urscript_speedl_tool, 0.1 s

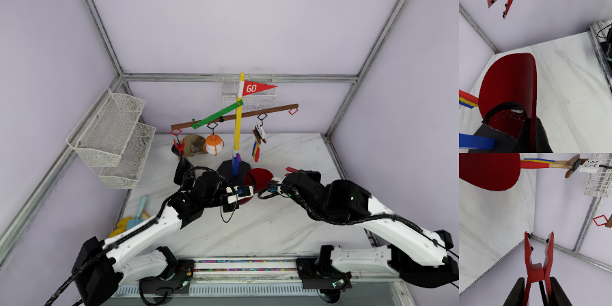R 247 551 355, 12 52 85, -7 -85 52, 26. L 69 645 333, 87 38 30, 16 36 -92, 4. Camera 885, 1 77 64, 100 -1 0

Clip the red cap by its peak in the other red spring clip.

speedl(in_tool([-0.007, 0.001, -0.006, 0.05, 0.12, -0.63]), a=5) # right
rq_move(213) # right
speedl(in_tool([0.000, 0.000, 0.000, 0.00, 0.00, 0.00]), a=5) # left
rq_move(253) # left
